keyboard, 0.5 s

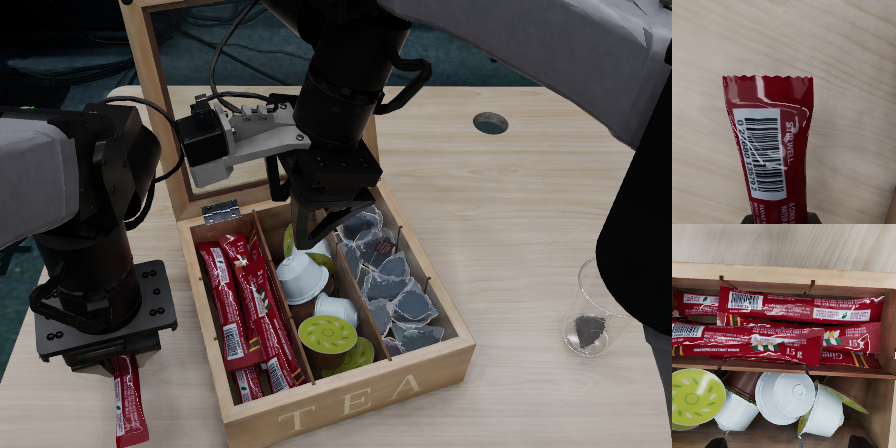R -33 399 363, -32 94 -14, -37 1 93, 59. L -184 494 270, -8 100 0, 93 8 35, 22. Camera 552, 1 75 66, 100 -1 0

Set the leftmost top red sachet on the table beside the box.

R> f4 L> x4
